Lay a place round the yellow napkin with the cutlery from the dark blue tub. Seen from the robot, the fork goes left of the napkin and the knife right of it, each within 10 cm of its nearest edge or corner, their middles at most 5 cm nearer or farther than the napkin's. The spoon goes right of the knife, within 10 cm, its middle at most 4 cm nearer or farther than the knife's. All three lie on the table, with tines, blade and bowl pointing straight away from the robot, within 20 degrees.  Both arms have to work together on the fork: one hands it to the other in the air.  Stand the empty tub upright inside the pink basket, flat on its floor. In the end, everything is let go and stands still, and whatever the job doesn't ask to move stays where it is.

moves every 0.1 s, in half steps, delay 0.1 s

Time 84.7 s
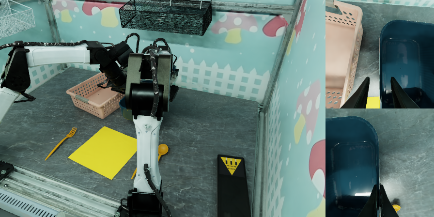C537 R507642442506593537590511458004 L472640458530587539590487458045

L501500498499500502472
L501500498498500501467
L495510497497500503481
L495512497497502503495
L495510495
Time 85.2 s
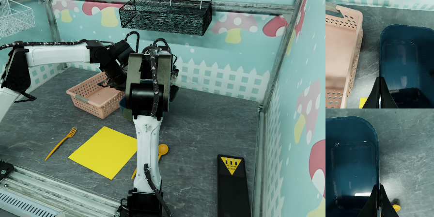C537 R507642442506593536590510458004 L473638459531586540590487458004

L495510495
L496510493
R500498500500500500529 L496510493
R499498502500498500529 L495510495
R499498502500500500520 L497504497
L506492502
L510488503
L509488505
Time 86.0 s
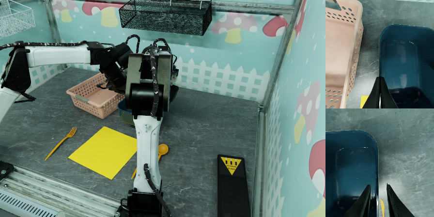C537 R507642443506593537590511458032 L471641458529588537590489458004

R501472488 L507488504
R498448477 L507488506
R514430462500498500500 L507488504
R528416450501496498500 L507488504
R539414446503494497500 L507488504
R554422444503492497500 L493476512
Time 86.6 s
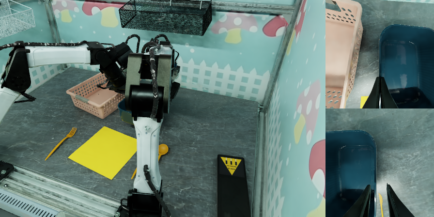C537 R510634438506593536590510458032 L472641458529588537590488457004

R559436441501490496500 L482462520503500495496
R559450441499488496500 L475452522503502495496
R559450441500486494500 L458434534506502493496
R557446443502484494500 L443418543506504491496
R554446444503484495500 L435412543506506491496
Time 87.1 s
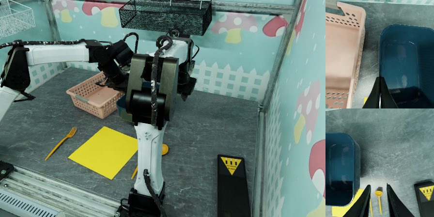C537 R524626429508593536591508460032 L468638462530588538589488456004

R551446449503484495500 L432420544506508493496
R544450452503484497500 L428436543503508497496
R536454458503484497500 L430454537501510498496
R517464467502488499500 L424468536499510502496
R502470478502490499500 L420474535499512502496
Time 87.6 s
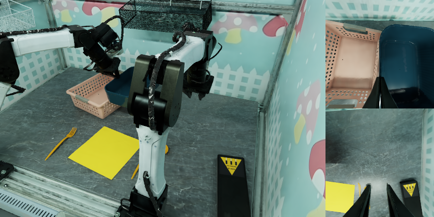C537 R535621422508593537593506464032 L455628475534585540588487454004

R490474485502492499500 L424472536499512502496
R490476489502494499500 L426476536499512502496
R490476489504494499500 L426480536498514499496
R492476490504496499500 L433484527498514501496
R492478492 L431488527498514501496
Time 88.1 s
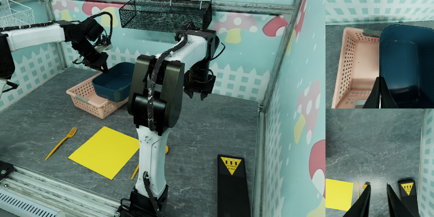C537 R535619421507593537594506467032 L441627486534586538586488451004

R495486495 L436490524498512501496
R499496498 L441492519496512501496
L451494512496510501496
R500504500 L461494506496510501496
R502504501 L470494502496510501496
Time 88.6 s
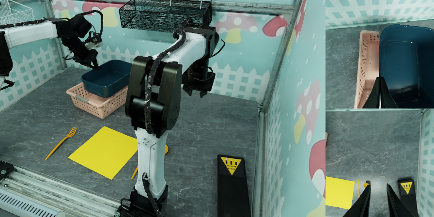C537 R534617420507592539595506468032 L430628494534587537585490448004

R502504501 L475496500494508500496
R502504501 L479496501494508498496
R502504501 L483496502494506498496
R502504501 L483502502494506498496
R502504501 L485504500494504500496
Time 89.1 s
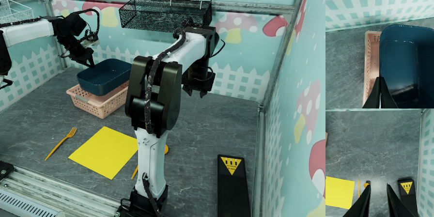C537 R534617420507592539595506468032 L426626496535586537583490445004

R502504501 L485510502494504500496
L487510501492504500496
L490512497492502500496
L495512495492502500496
L496510491492502500496
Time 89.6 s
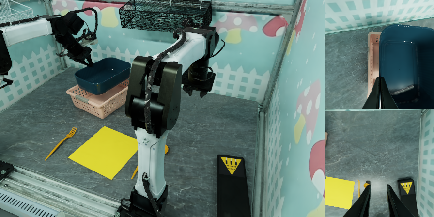C537 R534617420507592539594506468032 L424626497535586537583490444004

L498510491492502500496
L498510491492502500496
L498510493494500500496
L497506495
L499504498
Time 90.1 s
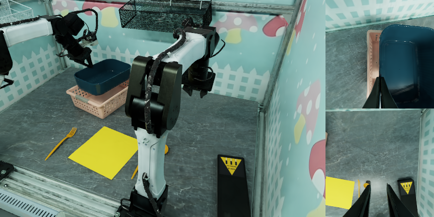C537 R534617420507592539594506468032 L424627496535587534582489444004

L499502498
hold
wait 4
L499516502501498496496
L501530504504498493496
L502554507506496491496
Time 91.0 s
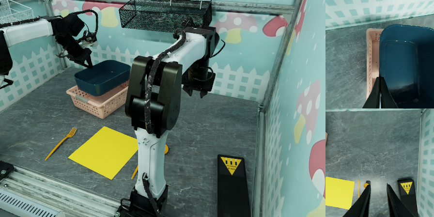C537 R534617420507592539594506468032 L423632496534589531582488444004

L505552512511496489496
L511532520518496486496
L515518523520498487496
L515502523520498487496
L513500520518498488496
